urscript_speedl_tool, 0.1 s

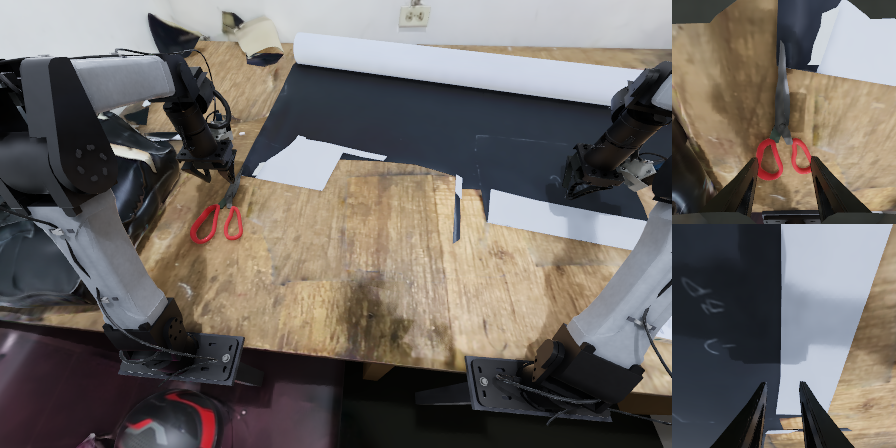R 520 493 412, 0 100 -1, -27 -1 -96, 34. L -291 473 452, 1 100 -2, 100 -1 -9, 56. Camera 553, -3 83 56, 100 3 0

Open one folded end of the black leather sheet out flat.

speedl(in_tool([0.000, 0.000, 0.000, 0.00, 0.00, 0.00]), a=5) # right
rq_move(161) # right
speedl(in_tool([0.000, 0.000, 0.000, 0.00, 0.00, 0.00]), a=5) # left
rq_move(101) # left
